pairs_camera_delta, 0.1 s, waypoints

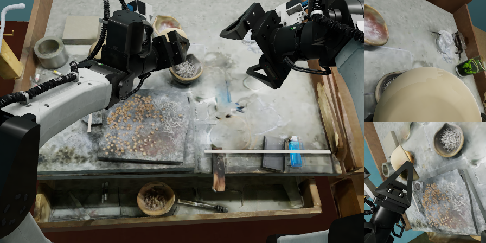R 109 -132 560, -59 -7 80, 61 61 50, 94. L -28 -172 693, 50 -40 76, 81 -10 -58, 86. Camera 703, 6 -45 -89

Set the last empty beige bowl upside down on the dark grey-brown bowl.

R: position x=+46 y=+35 z=+1 rotation rx=+7.7 ry=+14.5 rz=-11.7 grip=+1 | L: position x=+2 y=+17 z=+21 rotation rx=-2.4 ry=-13.6 rz=+14.5 grip=-11
